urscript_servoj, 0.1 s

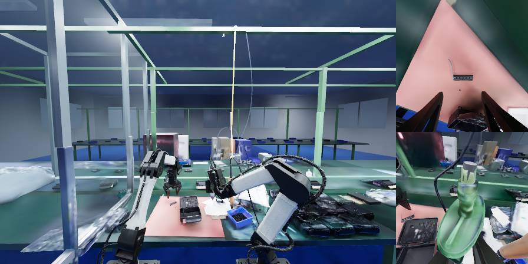R joints 44 69 32 13 38 12, 321 -91 191, 95 7 -31, 9 -100 4, 24. L joints -12 123 101 -68 -1 -51, 404 177 70, 0 1 -100, 63 -77 -1, 66. Camera -417 4 562, 100 -1 -6, -1 -100 0
servoj([0.7722, 1.2047, 0.5620, 0.2320, 0.6561, 0.2135]) # right
rq_move(189) # right
servoj([-0.2070, 2.1435, 1.7610, -1.1910, -0.0130, -0.8937]) # left
rq_move(77) # left

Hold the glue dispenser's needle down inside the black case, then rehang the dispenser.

servoj([0.6580, 1.2020, 0.5442, 0.2884, 0.7740, 0.2670]) # right
rq_move(255) # right
servoj([-0.2110, 2.1616, 1.7156, -1.1173, -0.0147, -0.8630]) # left
rq_move(75) # left
